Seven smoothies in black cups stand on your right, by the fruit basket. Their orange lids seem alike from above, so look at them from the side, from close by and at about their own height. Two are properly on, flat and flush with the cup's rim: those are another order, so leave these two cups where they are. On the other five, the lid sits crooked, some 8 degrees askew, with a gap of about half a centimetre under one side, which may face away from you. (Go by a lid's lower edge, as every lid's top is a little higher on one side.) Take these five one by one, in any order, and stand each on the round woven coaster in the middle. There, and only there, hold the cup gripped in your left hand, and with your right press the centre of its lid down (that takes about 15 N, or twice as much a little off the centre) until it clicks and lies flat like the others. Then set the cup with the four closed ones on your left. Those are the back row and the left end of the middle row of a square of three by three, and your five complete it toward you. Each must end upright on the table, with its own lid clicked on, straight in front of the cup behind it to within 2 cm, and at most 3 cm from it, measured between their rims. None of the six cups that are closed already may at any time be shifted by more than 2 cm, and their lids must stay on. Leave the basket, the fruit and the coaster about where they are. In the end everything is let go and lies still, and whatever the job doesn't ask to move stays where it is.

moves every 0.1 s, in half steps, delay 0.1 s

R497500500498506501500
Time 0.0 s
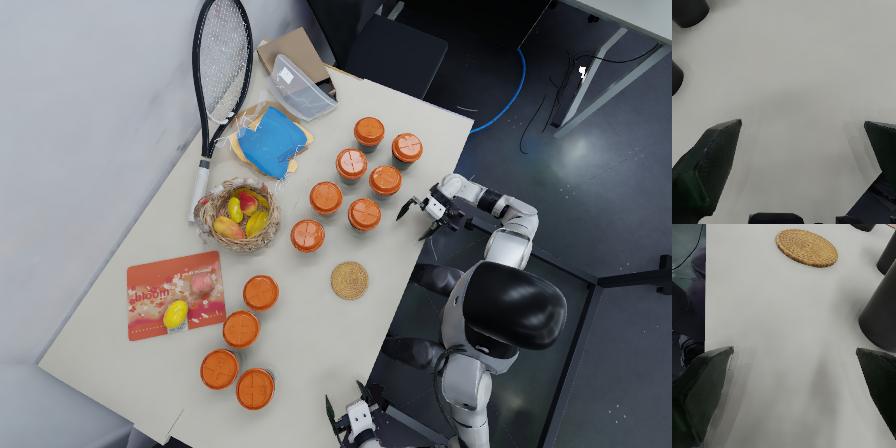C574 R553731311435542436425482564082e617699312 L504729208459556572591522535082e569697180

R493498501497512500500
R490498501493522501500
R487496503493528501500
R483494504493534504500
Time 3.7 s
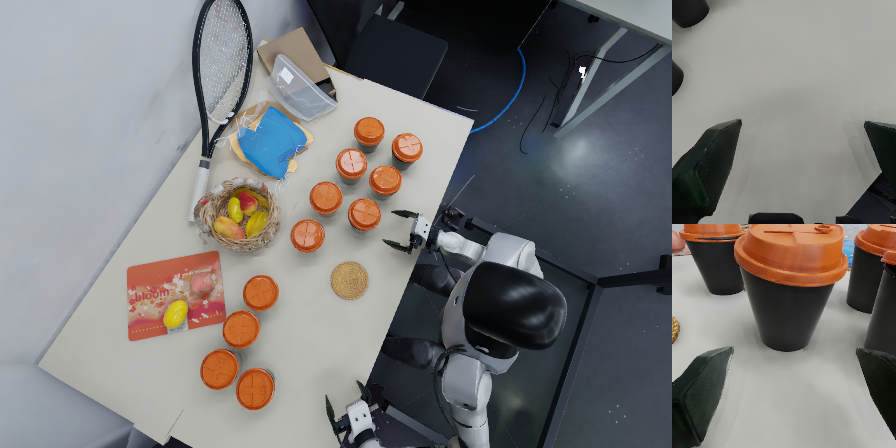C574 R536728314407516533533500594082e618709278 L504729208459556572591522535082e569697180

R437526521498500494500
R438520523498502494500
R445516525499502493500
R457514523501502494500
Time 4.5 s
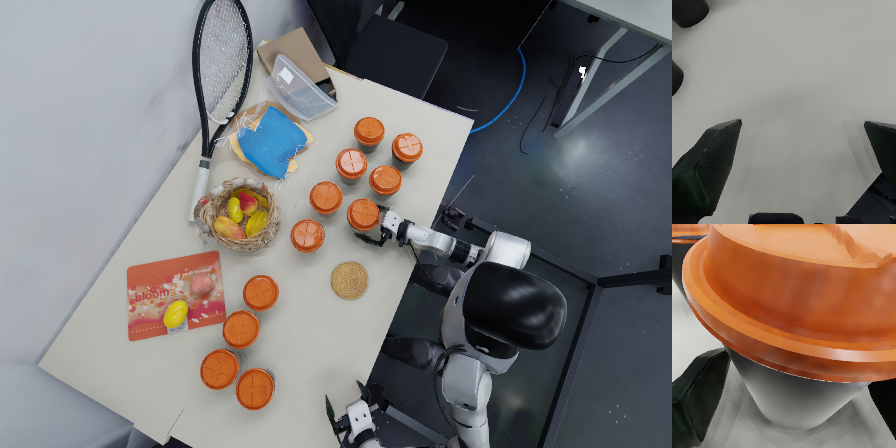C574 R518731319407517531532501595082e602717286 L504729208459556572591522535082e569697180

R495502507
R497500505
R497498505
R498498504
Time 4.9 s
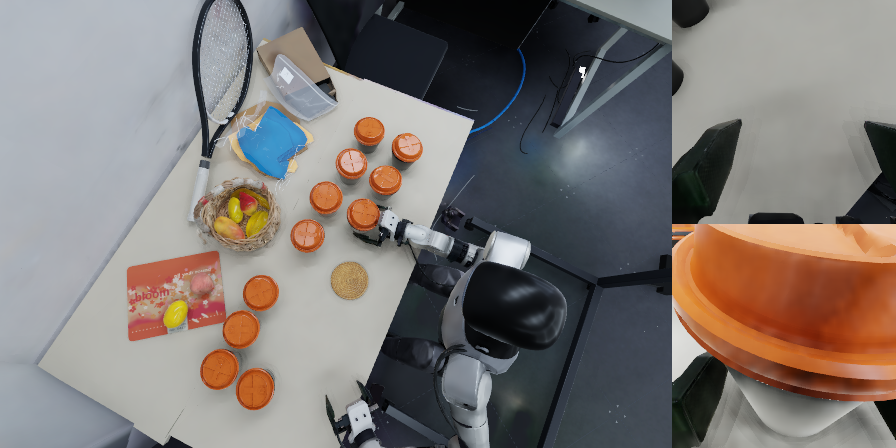C574 R517731319407518532532501595082e601717286 L504729208459556572591522535082e569697180

R501498504500502500477
R503498503500502500477
R503498500500500500487
R504498499500500500491
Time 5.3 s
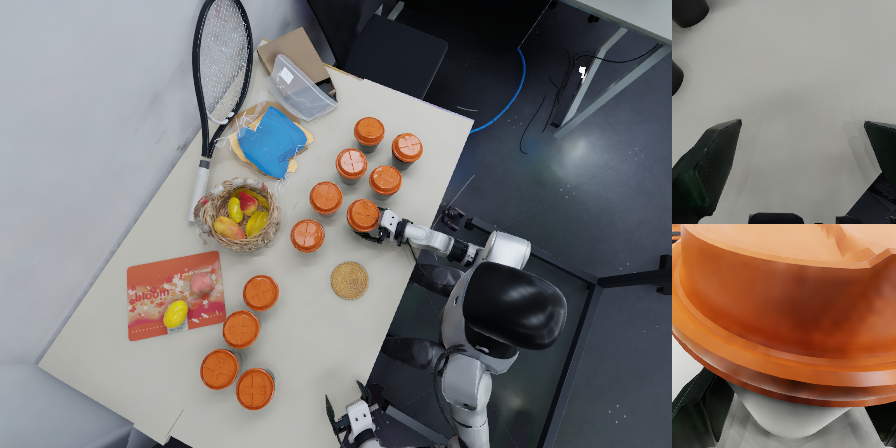C574 R517731319407518532533501594068e601717286 L504729208459556572591522535082e569697180

R503490500500500500491
R503482500500500500491
R500468500
R501458502
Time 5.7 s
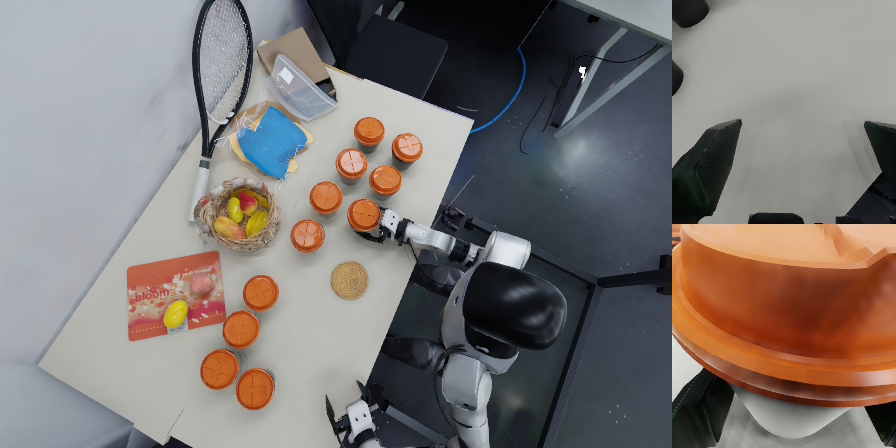C574 R517730319407519532533500595068e602717286 L504729208459556572591522535082e569697180

R501470502
R500482500
R497492500
R497494500
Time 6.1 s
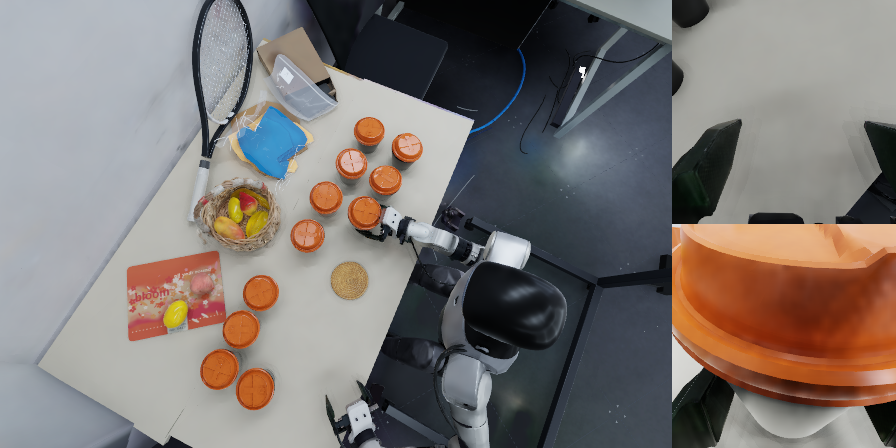C574 R518726319407519532533499594068e602717287 L504729208459556572591522535082e569697180

R497494500
R499494498
R500494500
hold
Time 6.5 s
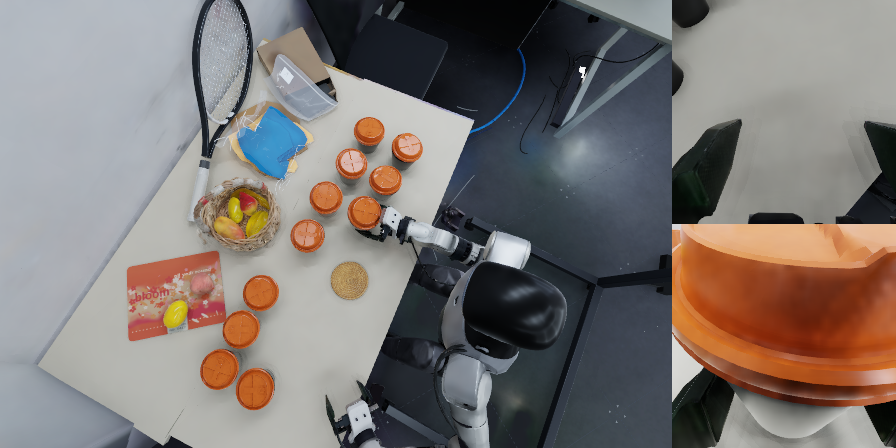C574 R518725319407519532533500594068e602717287 L504729208459556572591522535082e569697180

hold
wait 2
R497500487500494500490 L502500509503500500500
R494500474500488500490 L503498516
R490500454500478500490 L506496526507502499500
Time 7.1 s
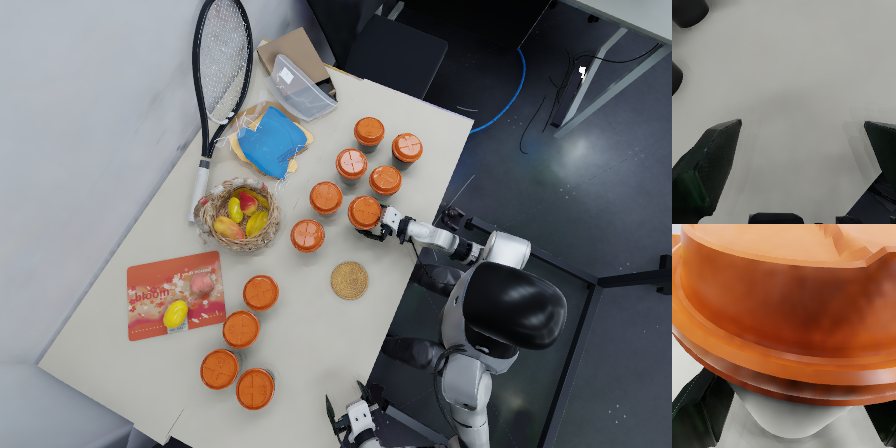C574 R517725319407518532532500595068e602717287 L504729208459556572591522535082e569697181

R488502439500472500490 L508496532508502501500
R487502422500466500490 L512498539513500500500
R484500412500462500490 L512496545513502500500
R489500437500472500490 L508496532510502499500
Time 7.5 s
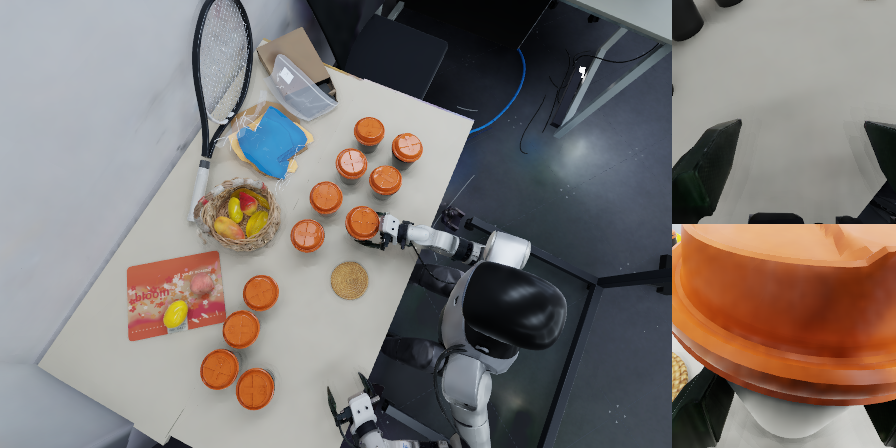C574 R515725310403518516517500599068e603717288 L505729214459552575591521535082e570698181

R489500437500472500490 L510496536510502499500
R485500426500468500490 L510494546513502500500
R489500437500472500490 L511494541513502500500
R489504434502470499490 L511494541513502500500
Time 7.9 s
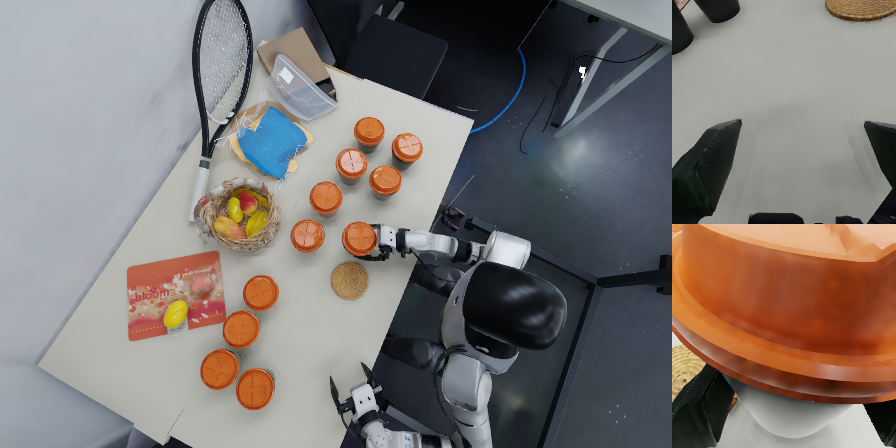C574 R513724299402517499499501600068e603716289 L507728220460548578592518535082e572699183

R488506427502468499490 L510494546514502498500
R489506437502472499490 L508494540512502498500
R490506432500472497490 L509494542512502498500
R488504427500470497490 L512494545514502498500
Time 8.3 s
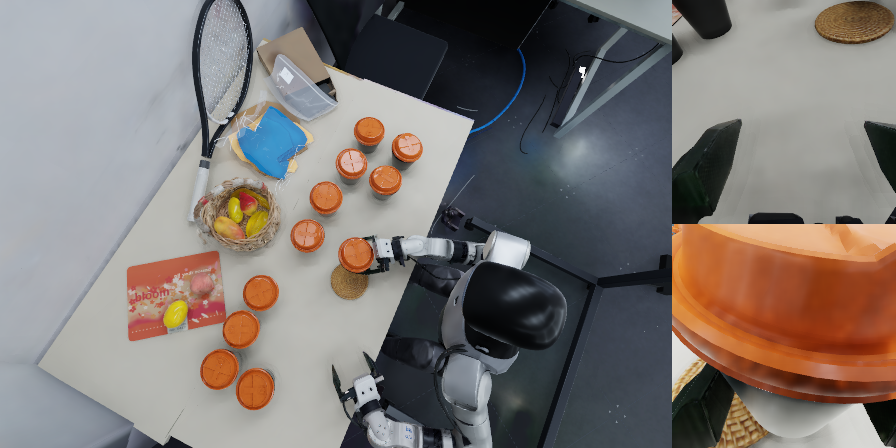C574 R511724288403517482482501598068e600717291 L508728226461544581592516536082e572701184

R487506425502470499490 L515494552516502497500
R489510431500472497490 L515494552514502498500
R493514448500480497490 L514494548513504497500
R495512460500486500490 L513494547512504498500
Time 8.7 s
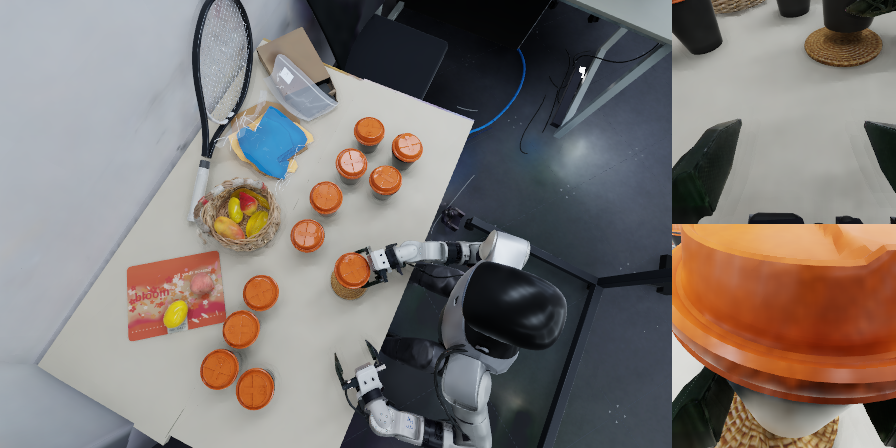C574 R509725277407518467467501594068e597717292 L510727234462537585592512536082e573703186

R498516478500492500490 L513496544512504498500
R499516490 L513498544512502498500
R500516497 L512498539510502499500
R501516502 L512498539509504498500
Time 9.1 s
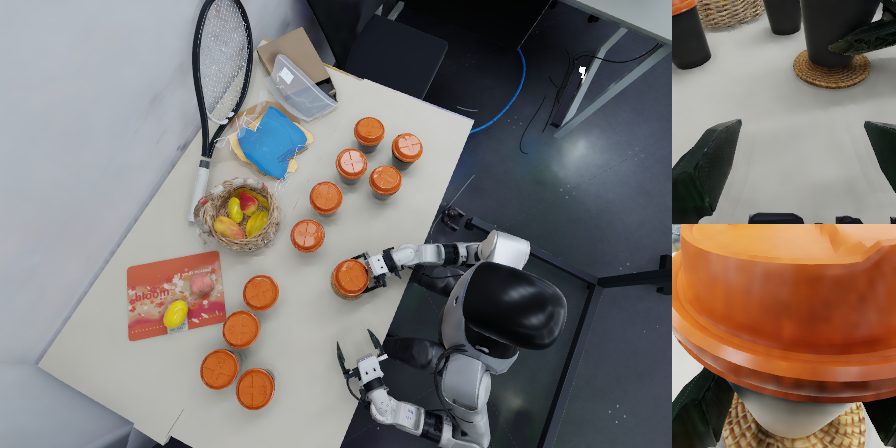C574 R508727274409518463463501593068e596717292 L511726241463532587593509536082e573705188

R501516502 L512496537509504498500
R502514499 L511496535509504498500
R500510497502500499514 L511498532507502499500
R502508496502500499514 L511498532507502499500
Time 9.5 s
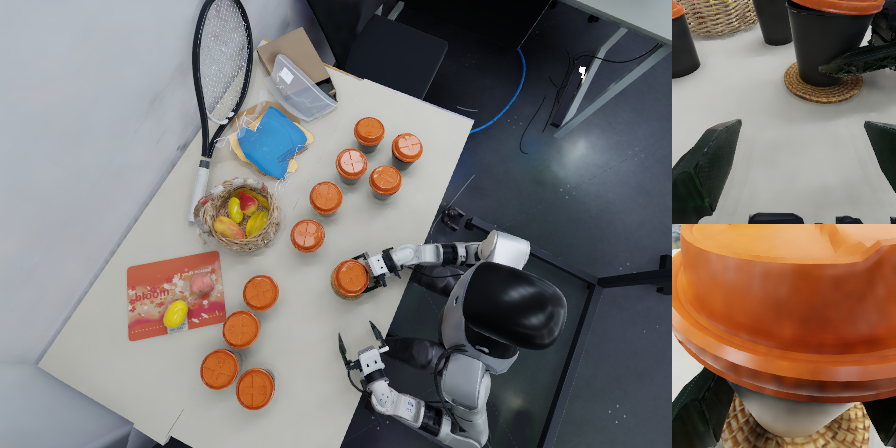C574 R508729274409518462462501592070e596717292 L512726246464528589593506536082e573707189

R510504499500500500510 L511496532507504499500
R519504505 L510496531507504499500
R539500512 L510496528507504499500
R552494519500498500500 L510496528507502499500
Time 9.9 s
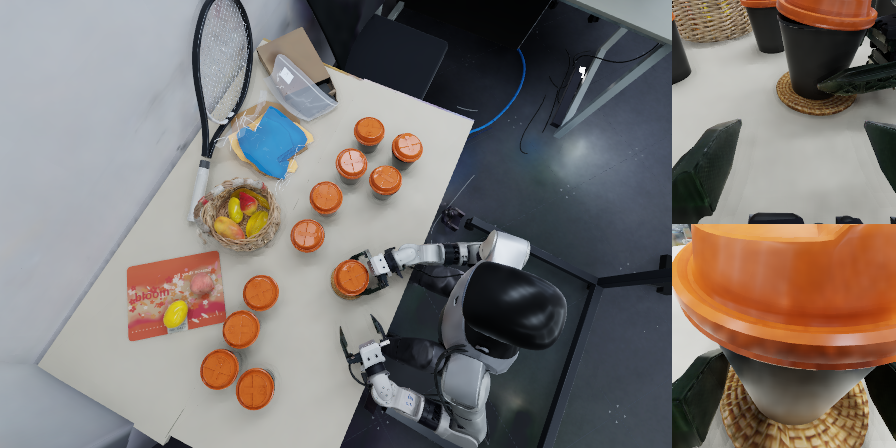C574 R511730275409519462462501592081e598717292 L513725250464525590593504536082e573709191

R559474527502492496500 L509496526506502501500
R558458532504486489500 L509496526506504501500
R539466522502490490500 L508496519
R521464516504486486500 L508496519504504499500
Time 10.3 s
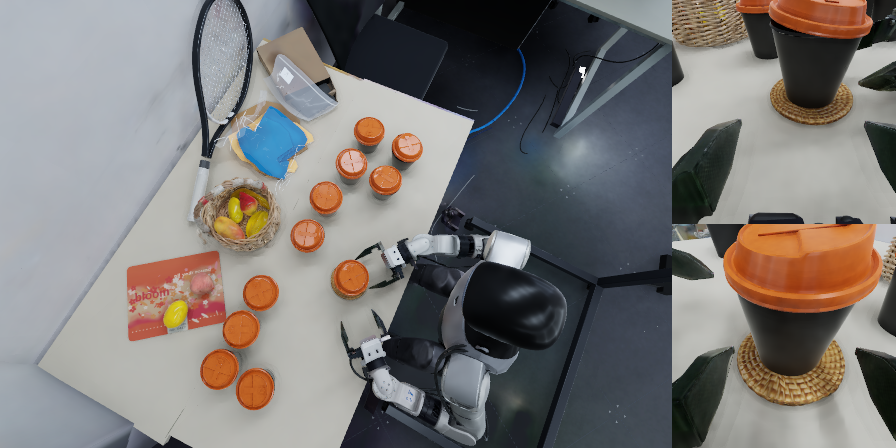C574 R520726280412523458457500590081e605714297 L514725253465522591594503535082e573710192

R508460516507480481500 L508498519
R504452517512474474500 L508498522506502498500
R502454514513474471500 L511496522507502499500
R496458508514476470500 L509496521506502501500
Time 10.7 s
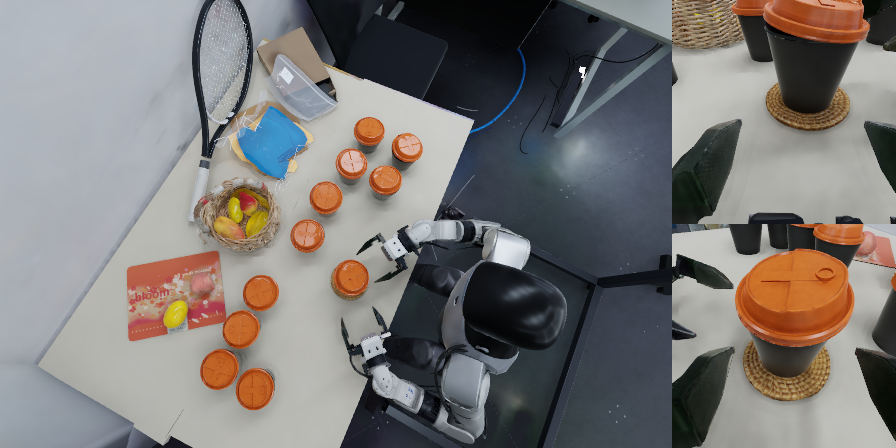C574 R521717282421533448445498583081e599712306 L514725255465521591594502535082e573710193

R494462505514478470500 L508496519
R497480505509486477500 L507496518503504500500
R498486507506490479500 L508496516
R494486508506492482500 L507496515504504499500
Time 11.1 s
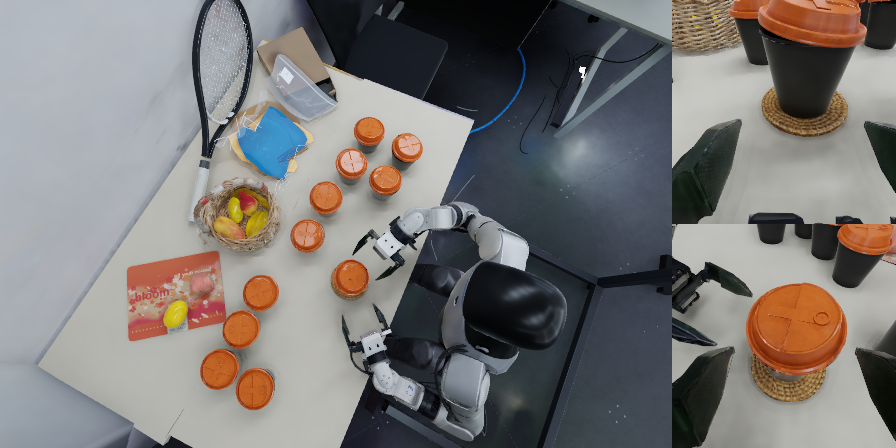C574 R520709281434547441433499574081e584706316 L515725256466520592594501535082e573711194

R488478507507492486500 L509496514
R490486506505496488500 L507496512
R494496505502498490500 L507496512
R494494505504500492500e486474517 L507496512
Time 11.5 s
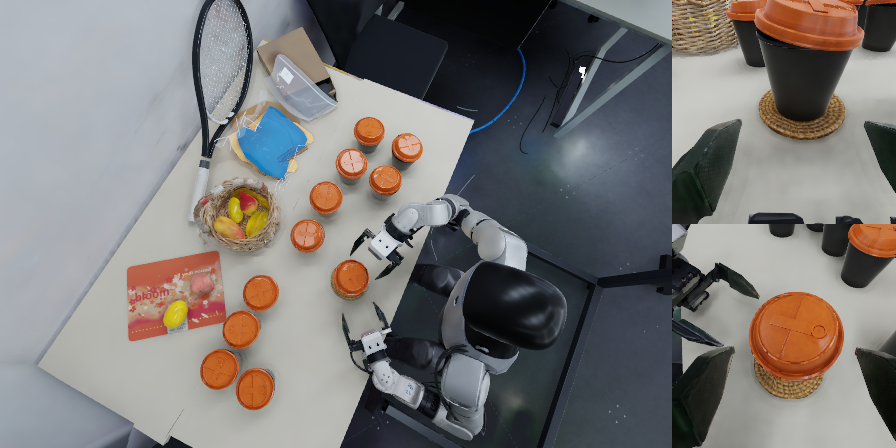C574 R518706281441553439428500570081e576701319 L515725257466519592594501534082e573711194

R492492506504498492500e484470518 L506496513504502502500
R490486503502496493500 L506496513
R488486502502498493500 L506496513
R488488505503500495500 L507496512
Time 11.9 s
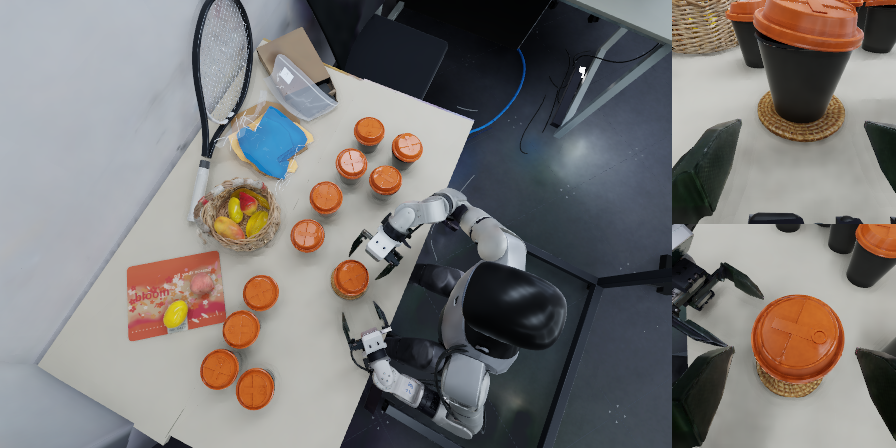C574 R518704280445557439426500567081e573697321 L515725258466518592594501535082e573712195

R491492508 L506496510
R494496508 L506494510
R493496511 L506494510
R492494509e501490507 L506494510
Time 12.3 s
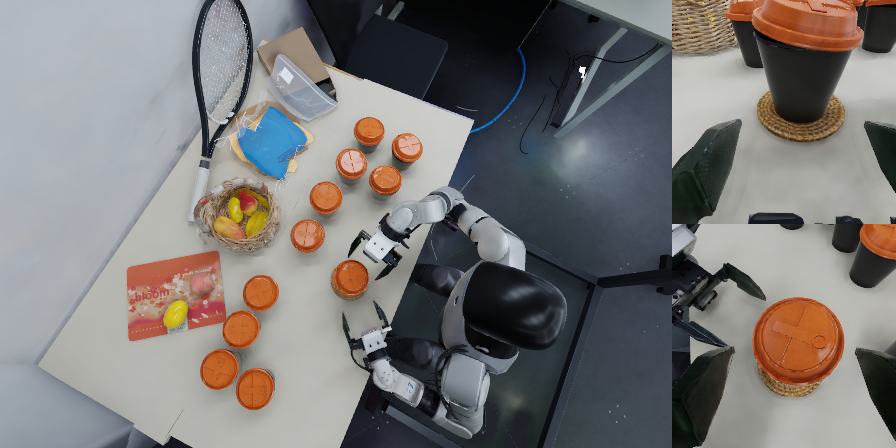C574 R517703280447559439425501566081e571695321 L515725258466518592594501535082e573712195

R492494509 L505496506
R491494508 L504498505
R494494505
R494496505
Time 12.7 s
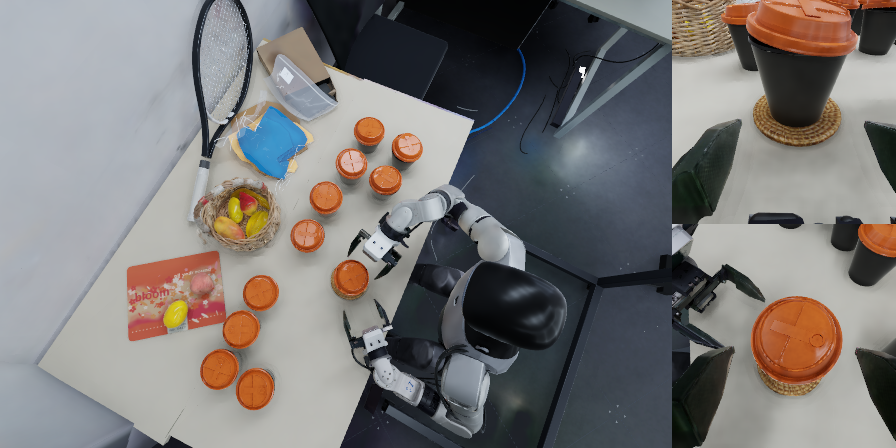C574 R517703280447559439425502566081e571695322 L516724259467518593594501534082e573712195

R495496504
R498498504
hold
hold
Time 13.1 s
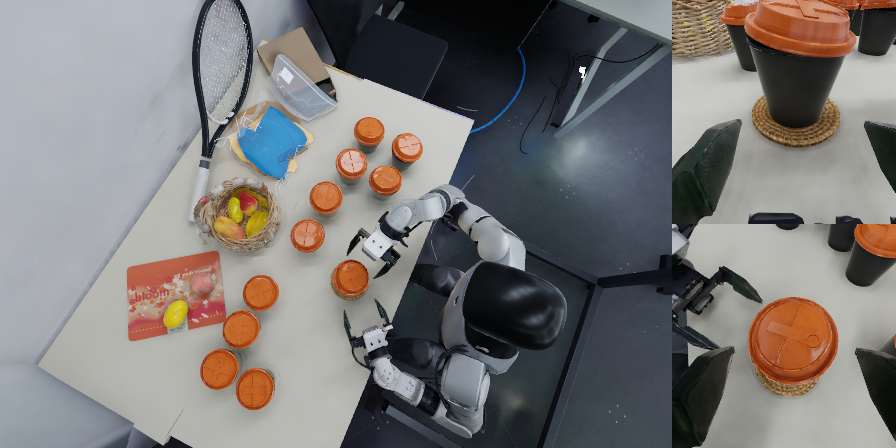C574 R517703281446559439426501567081e571694322 L516724259467517593594501534082e573712195

hold
hold
R497502497499498498460 L493510519
R496502495499500498460 L485520538
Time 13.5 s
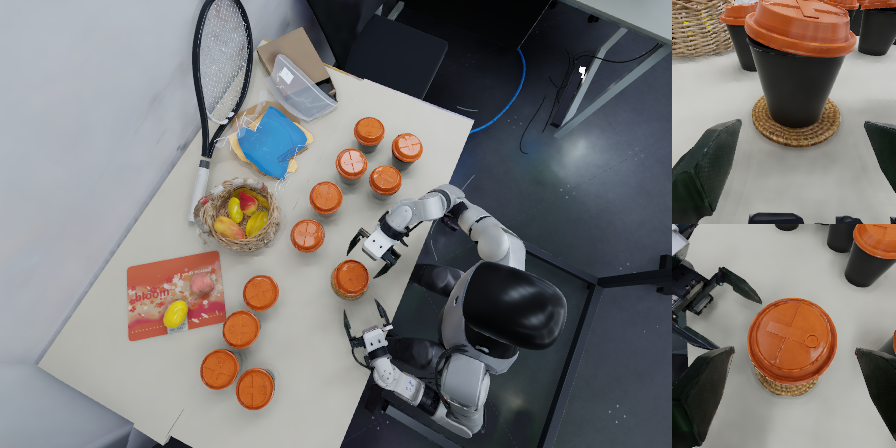C574 R517703281446558439426501567074e571694322 L516724260467517593594501534082e572712196

R494504492499500498460 L479526556
R491504489502500499460 L479528562
R489506491502500499464 L480520564
R488508489502500499481e493490504 L482516559
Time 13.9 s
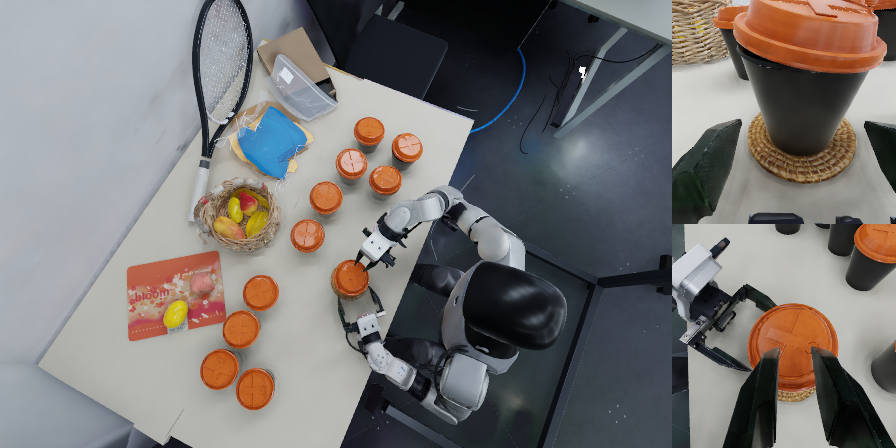C574 R516702280446558438425502567010e570694321 L512726270466515593594502534082e567716202

R488510489e495490504 L487514547
R490508482 L489512540
R490510482 L493508529
R490512485 L494506524
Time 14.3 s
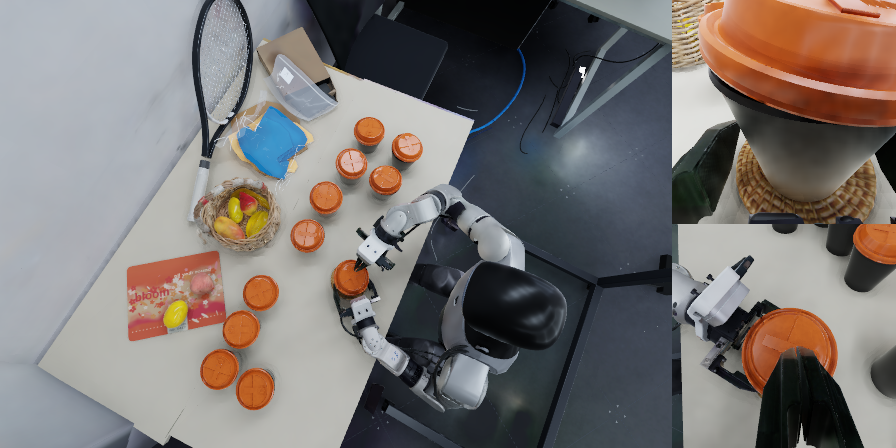C574 R513704278446558439426501567000e569693321 L509727278466517593594501534082e562719207

R491512489 L497504513
R491512492 L501504507
R492512496 L501502502500500497477
R495514497e504494505 L502502499502500499477
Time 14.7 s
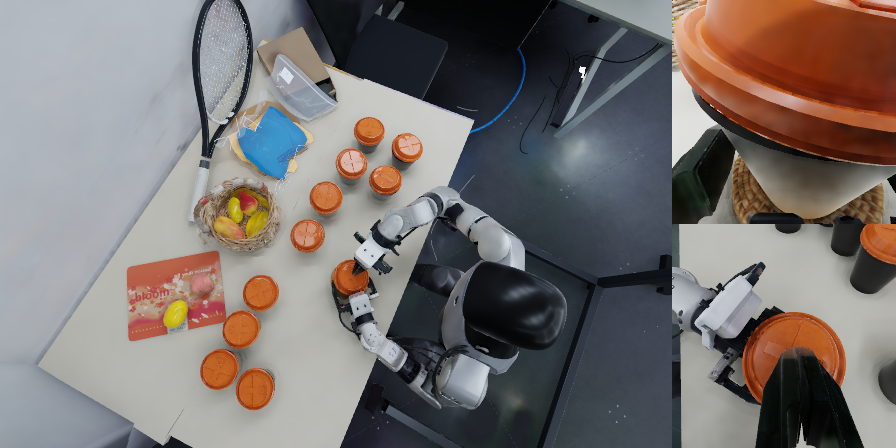C574 R512706276447558439425502567000e568694321 L508728279466518593594501534078e561719208

R496514498e505494506 L502502499502500499486
R501514494 L502502496500500500490
R501518492 L500502497499500498490
R502526496 L502504499499500498490
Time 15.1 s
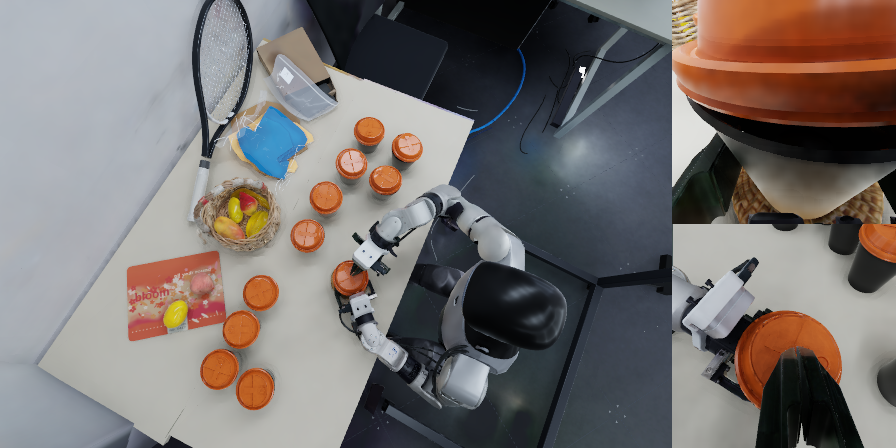C574 R511707276446558439426501567000e569694321 L508728279466517593594501534070e561719208

R504532502
R504534507
R506536510
R510542515503502495500
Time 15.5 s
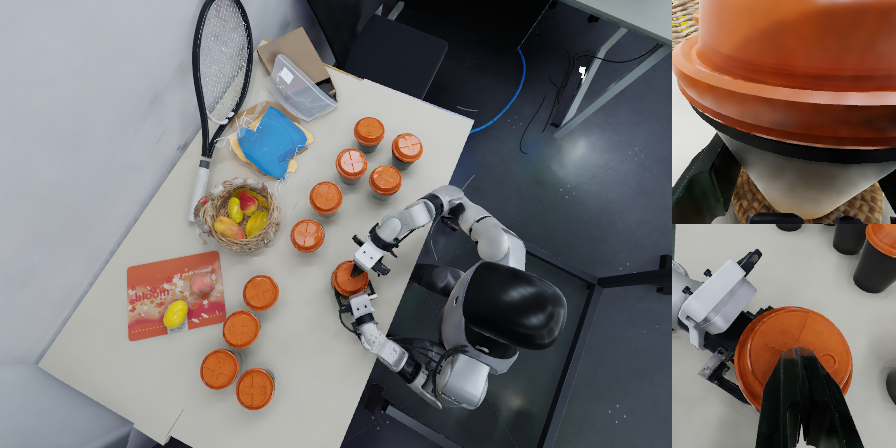C574 R512710275445555437425501566000e572695322 L508728279466517592594501534070e562719208

R511546517505502491500
R514550520507504489500
R514548520508504488500
R514546520507506486500
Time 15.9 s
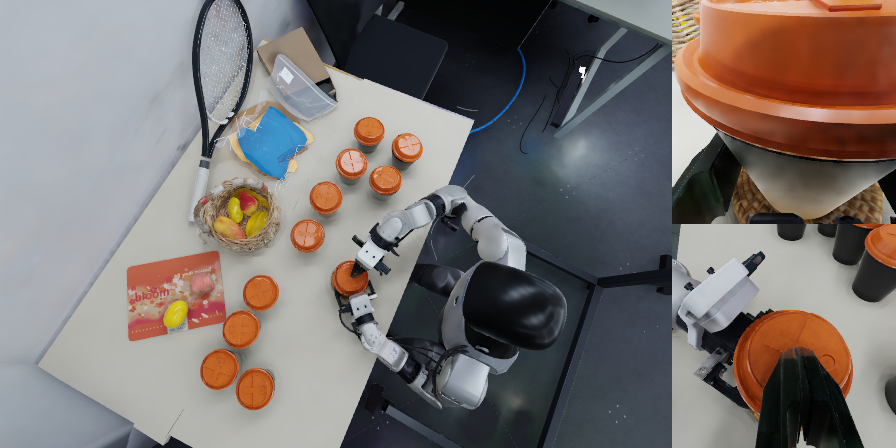C574 R512711276444552435423498564000e574696322 L508728279466517592594501534070e562719208

R509526511507506486500
R502510506507506486500
R501494502507506484500
R499480498504506486500
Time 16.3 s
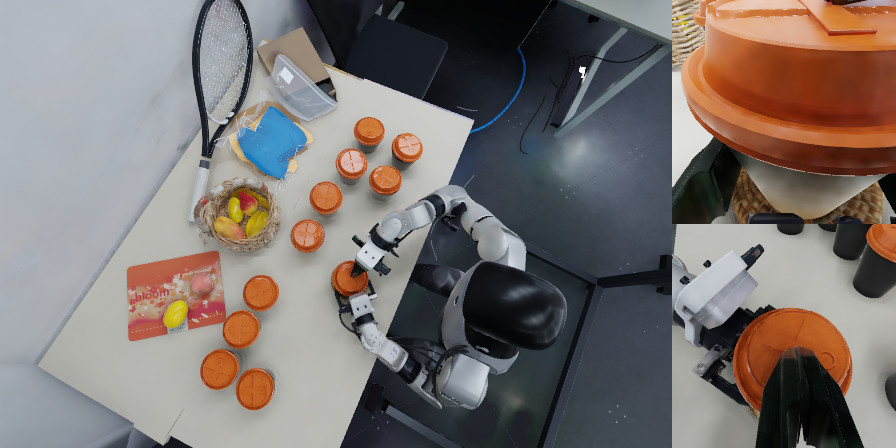C574 R512711276445555437424498565000e573696322 L508728279466517592594501534070e562719208

R498484501502504490500
R508478504
R516480513
R519478513
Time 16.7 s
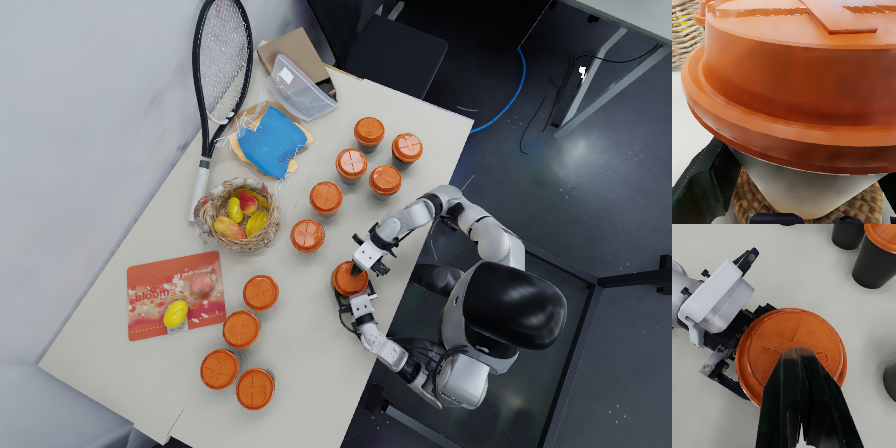C574 R512709277447559439426501567000e570694322 L508728279466517592594501534070e562719208

R517482512
R515486508
R512488508
R514488507
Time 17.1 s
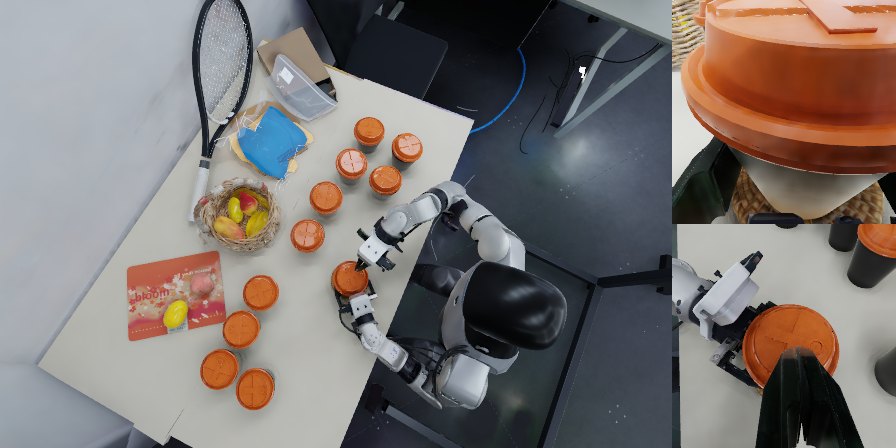C574 R514705279446559440426501567000e572692323 L508728279466517592594501534070e562719208

R512490508
R512490508e513484513
R508494504e509486511
R504496499
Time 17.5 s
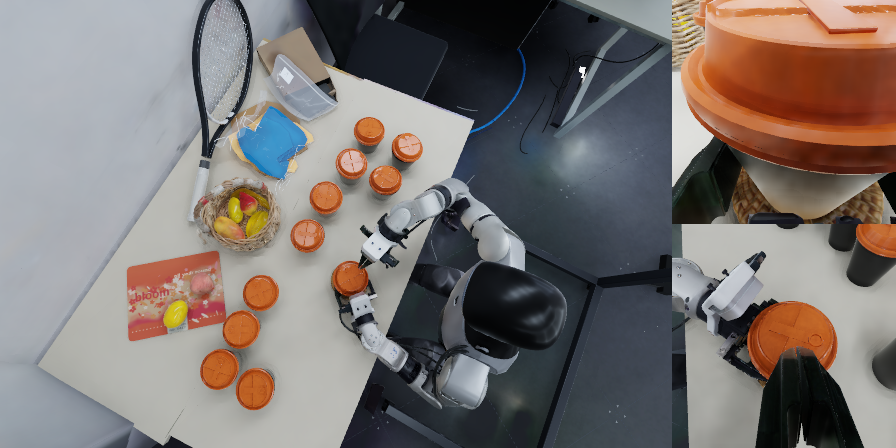C574 R516704281446559440426501567000e573691325 L508728279466517592594501534070e562719208

R502500493
hold
hold
hold
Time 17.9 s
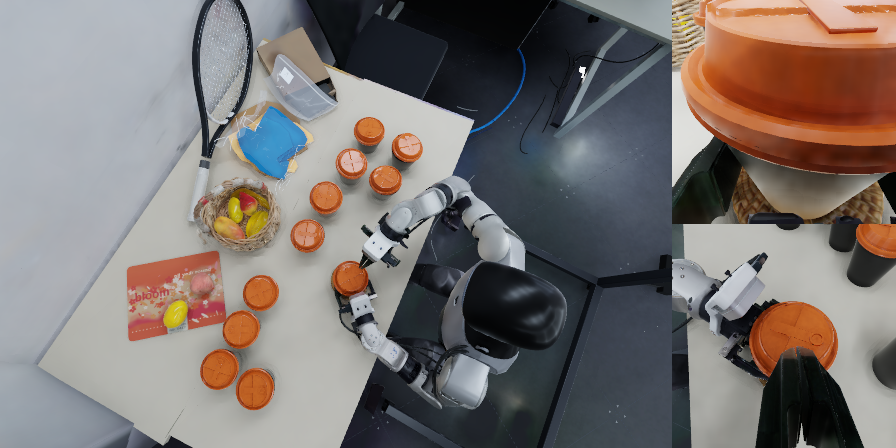C574 R517703280447559439426501567000e574690326 L508728279466517592594501534070e562719208

R512500514500502500540 L500486500
R523500528498504501540 L500470500
R537502542495514504540 L489466491500496500490
R541502546494520508540 L476462481504490505490
R544504549492528512538 L457466468505480506490
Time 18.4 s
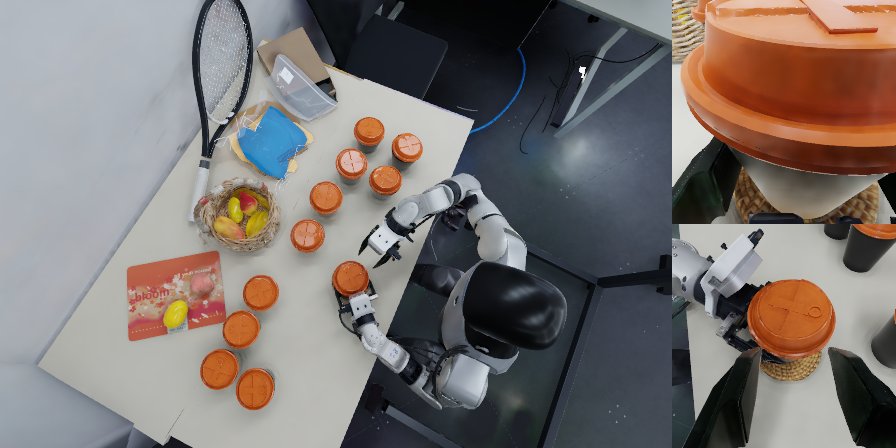C574 R522705285444559441429503571051e582691327 L508727278466521592594499535070e561719208

R541506552493534516523 L445470460505474506490
R536506546494534518508 L435476450505470506490
R530504545498534520500 L430476444506468508490
R518498537501526517500e573502475 L442480455506472508490
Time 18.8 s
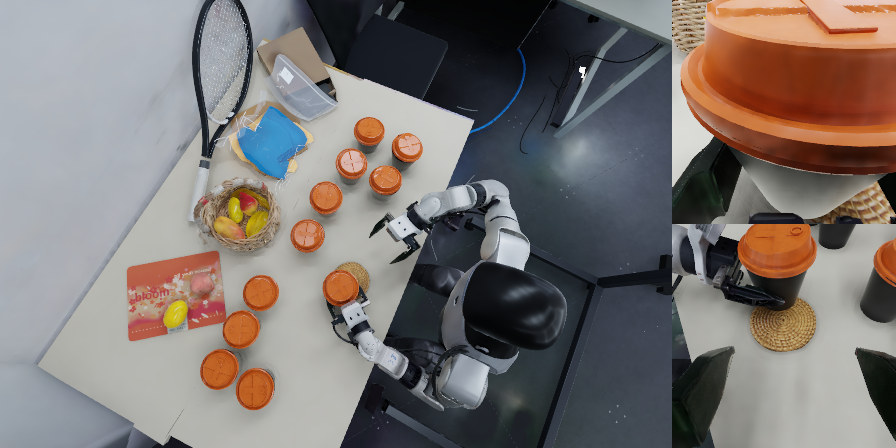C574 R530709293431553450444506583081e601695324 L500726271453521586588499548070e561719207

R519502539500526516500e572496471 L440480453506472508490
R522508539502526514500 L438478450506470508490
R522510536500524513500 L440478453504472507490
R522508536502524514500 L439476452505470509490
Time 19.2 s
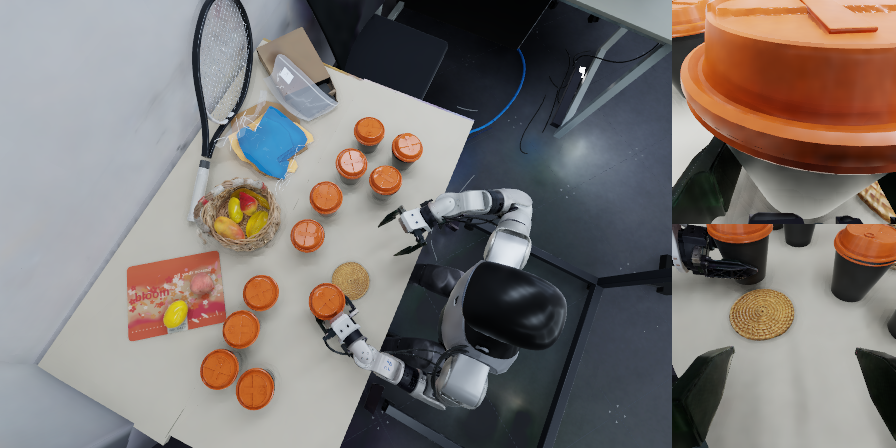C574 R535711300420547462459504591081e614696318 L491726262440521577579499562070e561719207

R526512541500526513500 L434480449504468507490
R527514535501524510500 L439480452505472506490
R527516542503526510500e547488453 L438478450504470507490
R534522550502530512500e546488446 L437480446504468507490
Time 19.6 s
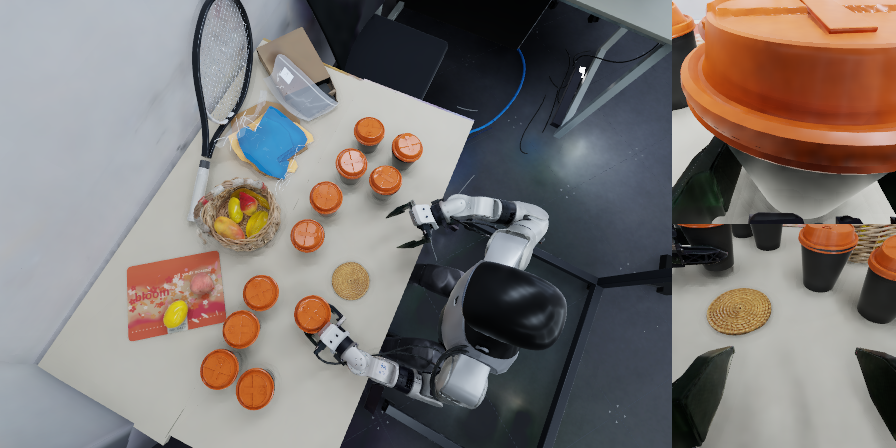C574 R539714306412540474473503596081e623697309 L482726254428521566568500574070e559719209

R528518537502522509500 L451478460505476509490
R525520536501524510500 L452480462504478507490
R529524541501526510500 L448478460504476507490
R536532553498534510500 L443476454503474510490
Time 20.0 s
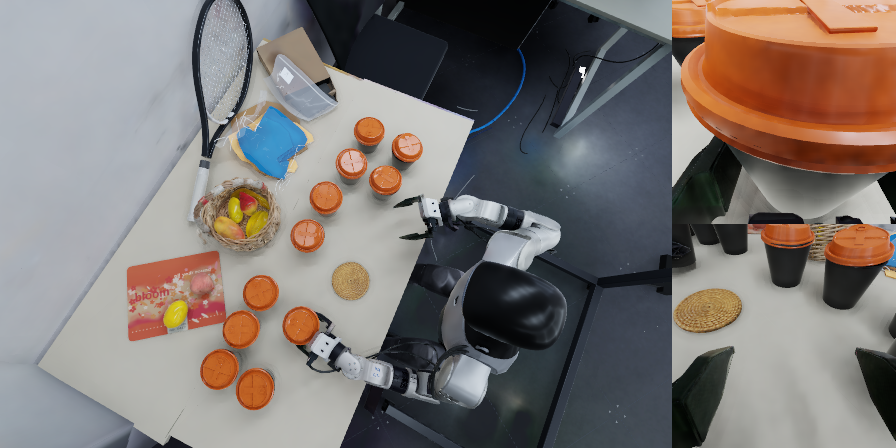C574 R543716314406533490490501599081e628696301 L474727247420522555557499582070e557719210

R536530553502530509500 L446480454502474509490
R531528547502526509500 L453478459501476510490
R529528544501524507500 L454476463501478510490
R524526538501522504500 L458476465501482510490
